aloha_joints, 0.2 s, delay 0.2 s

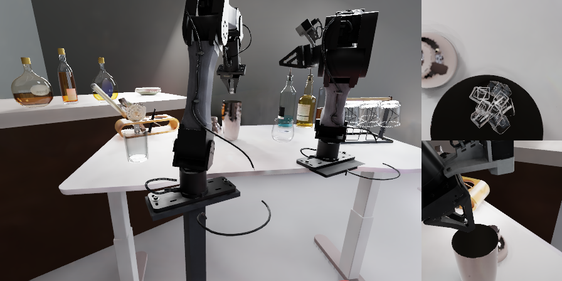R joints -55 42 57 -81 -76 -66, 193 -210 308, 85 49 -21, 50 -87 -1, 92. L joints -43 108 110 -65 0 -2, 337 -77 209, 34 -28 -90, -66 -75 -1, 19. Camera -427 393 276, 86 -42 -30, -44 -90 0
[-0.748, 1.885, 1.913, -1.130, -0.008, -0.028, 0.20, -0.955, 0.741, 1.000, -1.412, -1.333, -1.149, 1.00]

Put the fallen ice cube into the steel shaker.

[-0.739, 1.915, 1.898, -1.081, 0.010, -0.010, 0.00, -0.955, 0.741, 1.000, -1.412, -1.333, -1.149, 1.00]
